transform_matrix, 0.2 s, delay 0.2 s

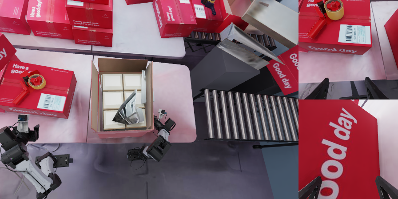R 285 -352 114, 75 64 -19, 17 -46 -87, 93. L 189 351 330, 67 -5 -74, -8 -100 -1, 61. Camera -9 -23 1415, 29 -25 -92, -8 -97 24
right matrix: 0.643 0.172 0.746 0.285 -0.617 -0.460 0.638 -0.352 0.453 -0.871 -0.189 0.114; gripper: 0.093
left matrix: 0.738 -0.084 0.669 0.189 -0.066 -0.996 -0.052 0.351 0.671 -0.006 -0.741 0.330; gripper: 0.061

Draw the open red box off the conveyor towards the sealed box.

right matrix: 0.767 0.034 0.641 0.254 -0.613 -0.260 0.746 -0.292 0.192 -0.965 -0.179 0.104; gripper: 0.094
left matrix: 0.740 -0.083 0.668 0.189 -0.065 -0.997 -0.053 0.351 0.670 -0.005 -0.742 0.330
